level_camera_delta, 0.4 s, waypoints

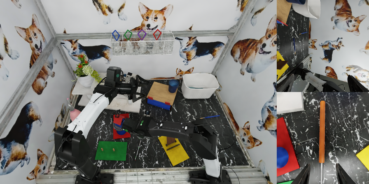R 22 794 380, 8 86 50, 97 6 -25, 45. L 32 547 482, 95 28 17, 27 -96 8, 89. Camera 884, -1 76 65, 100 1 0

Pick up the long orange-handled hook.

R491519483494502495499 L500500500500500500501
